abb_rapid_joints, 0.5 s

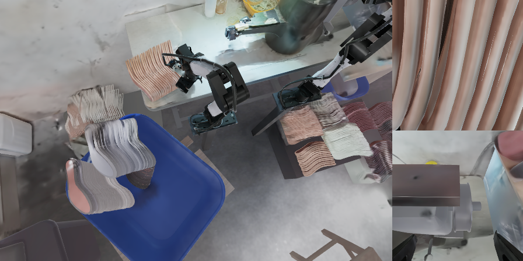R joints -65 93 96 -61 -48 -48, 274 -500 475, 83 0 -55, -1 -100 -1, 92. L joints 14 77 35 -36 -3 -24, 224 288 193, 19 11 -98, 63 -78 4, 92. Camera -261 396 1181, 23 -8 -97, -28 -96 1
T_ROB_R: MoveAbsJ [-64.8,92.7,95.7,-60.8,-48.2,-48.2], vmax, fine, tool0;
T_ROB_R: g_MoveTo 91.8;
T_ROB_L: MoveAbsJ [14.3,77.4,35.0,-35.9,-3.1,-24.3], vmax, fine, tool0;
T_ROB_L: g_MoveTo 91.8;

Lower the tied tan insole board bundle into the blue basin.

T_ROB_L: MoveAbsJ [27.9,83.5,42.3,-32.0,1.6,3.1], vmax, fine, tool0;
